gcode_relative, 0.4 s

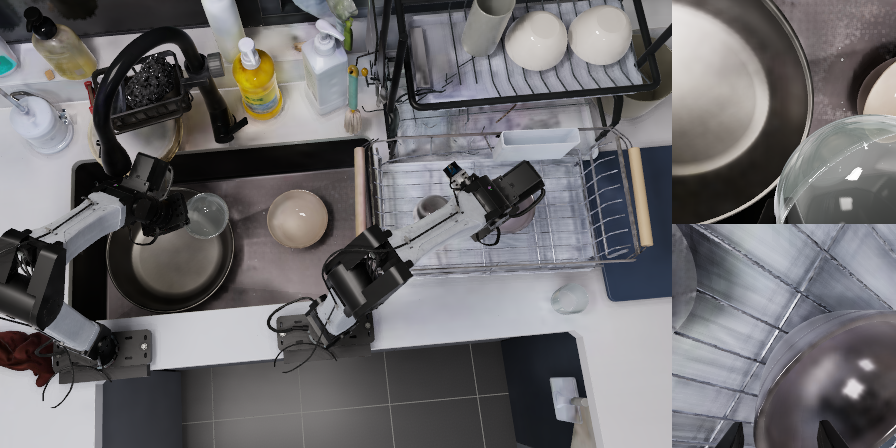R 183 -575 304, 13 -27 -95, 47 -83 30, 41. L 263 57 199, 4 -29 -96, 17 -94 30, 6. Camera -105 -261 1447, 26 -1 -97, -9 -100 -2

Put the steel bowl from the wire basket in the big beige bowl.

T1 G91 G1 X-1.5 Y0.9 Z-3.2 A0.4 B0.3 C-0.2 S33.7
T2 G91 G1 X0.2 Y-0.1 Z-0.3 A0.0 B0.0 C0.0 S0.0
